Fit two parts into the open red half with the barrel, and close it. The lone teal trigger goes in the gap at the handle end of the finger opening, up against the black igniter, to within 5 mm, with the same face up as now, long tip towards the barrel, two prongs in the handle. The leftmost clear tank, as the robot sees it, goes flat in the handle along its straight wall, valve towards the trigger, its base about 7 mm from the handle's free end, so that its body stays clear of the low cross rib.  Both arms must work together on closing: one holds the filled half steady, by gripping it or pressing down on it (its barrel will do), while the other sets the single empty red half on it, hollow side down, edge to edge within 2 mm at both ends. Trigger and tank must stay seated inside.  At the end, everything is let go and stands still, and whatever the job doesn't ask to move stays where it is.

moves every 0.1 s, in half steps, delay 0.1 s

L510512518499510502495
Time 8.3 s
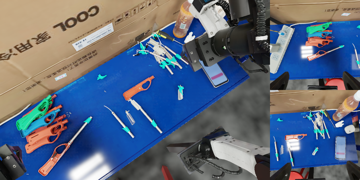C573 R541612315477589540586500550094 L423612244476589539586501551094

L519526536499518504495
L529540558497528508492
L531542569498532511492
L525532567502532516492
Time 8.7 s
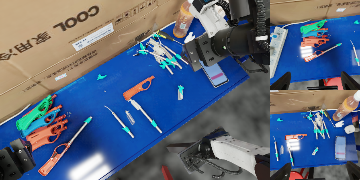C573 R541612315477589540586500550094 L428619251482590539592501540084

L521532569502532516492
L519536573501532517492
L519536573502532516492
L521540574500532514492
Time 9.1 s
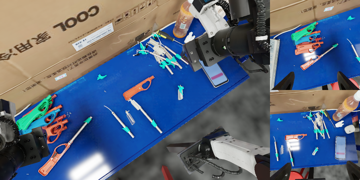C573 R541612315477589540586500550094 L433625259484590541596506526074

L523540575500534514492
L524538573500534514492
L524540573500534514492
L525540574502534516492
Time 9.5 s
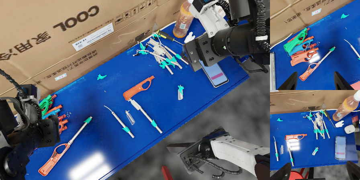C573 R541612315477589540586500550094 L438632269487590542599510509062

L525540571502534516492
L528542574500534514492
L527542575500536514492
L526540573501534513492
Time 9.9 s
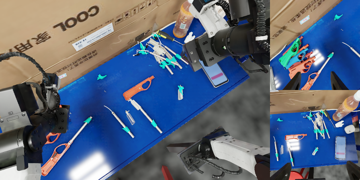C573 R541612315477589540586500550094 L443639280490590542599515492050

L528540574501536513492
L532538576503538514492
L533534574503536514494
L534532580504538512500
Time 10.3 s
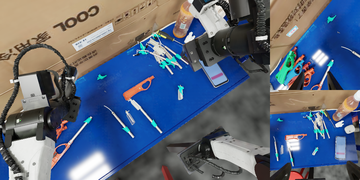C573 R541612315477589540586500550094 L448648289494591541595518475039

L532526586506538513500
L530520585508536513500
L533522584507538512500
L536526584504538512500
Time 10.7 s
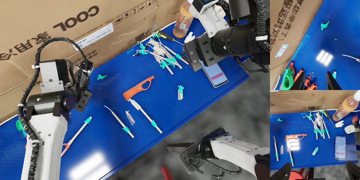C573 R541612315477589540586500550094 L453656299496592540588522458038

L534524582505538511500
L538530580505538511500
L539530576503538509500
L540528574503538509500
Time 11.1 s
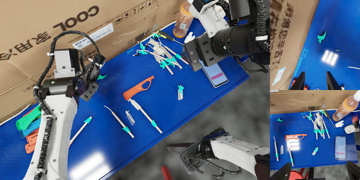C573 R541612315477589540586500550094 L457663309498592539579525444038

L533516555504530505500
L527520542502524504500
L523520534503520502500
L525524535504518501500
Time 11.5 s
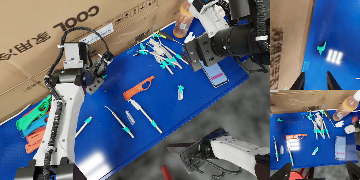C573 R541612315477589540586500550094 L460667316500592539570528435038

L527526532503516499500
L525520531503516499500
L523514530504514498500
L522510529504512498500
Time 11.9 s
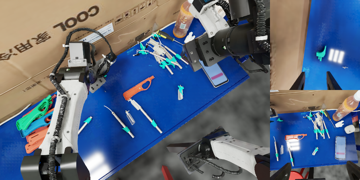C573 R541612315477589540586500550094 L462672318500592538566529431038

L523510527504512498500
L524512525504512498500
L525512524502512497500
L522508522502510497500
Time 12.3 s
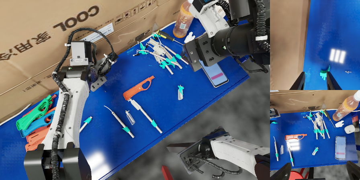C573 R541612315477589540586500550094 L462674320500592539564529429038

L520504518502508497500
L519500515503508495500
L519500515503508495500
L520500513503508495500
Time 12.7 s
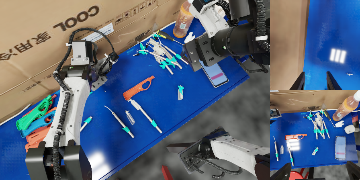C573 R541612315477589540586500550094 L462675321500592539563530429038

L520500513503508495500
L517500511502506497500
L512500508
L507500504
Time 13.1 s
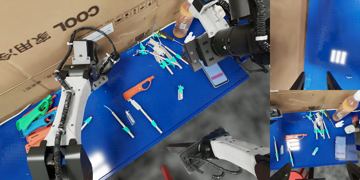C573 R541612315477589540586500550094 L464674322503592540562529427038

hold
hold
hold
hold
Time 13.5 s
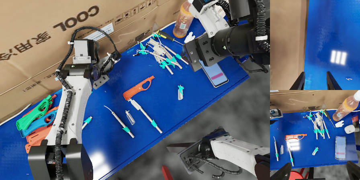C573 R541612315477589540586500550094 L465674323504592540562529427038

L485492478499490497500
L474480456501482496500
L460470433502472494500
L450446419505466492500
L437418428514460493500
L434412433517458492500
